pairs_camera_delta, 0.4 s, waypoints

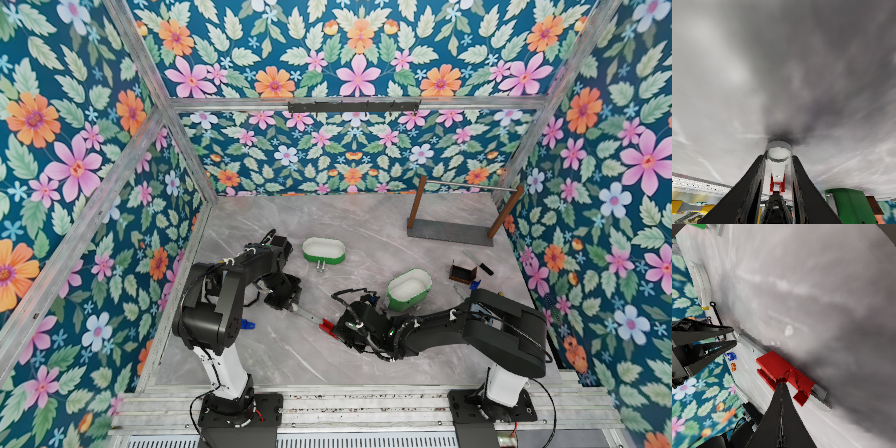R -2 301 862, -62 19 76, 64 69 35, 0. L -131 247 913, 25 69 68, 47 -70 54, 26. Camera 888, -1 -63 -78

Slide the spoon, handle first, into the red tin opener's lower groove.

R: position x=+1 y=+1 z=+0 rotation rx=-0.6 ry=+0.0 rz=-0.4 | L: position x=+3 y=+5 z=-4 rotation rx=-0.4 ry=-0.3 rz=-0.3 grip=-26
